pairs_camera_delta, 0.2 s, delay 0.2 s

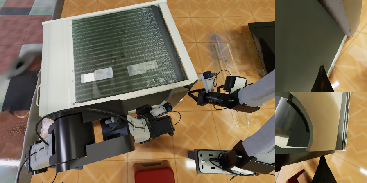R 260 10 675, -64 -17 74, 76 -16 62, 0. L 44 72 668, 3 -46 89, 48 79 39, 0. Camera 887, -1 -36 -93

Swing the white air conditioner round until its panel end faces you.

R: position x=-25 y=-3 z=+2 rotation rx=+1.2 ry=-3.4 rz=-4.5 | L: position x=+4 y=-29 z=+3 rotation rx=+3.2 ry=+0.9 rz=-5.0
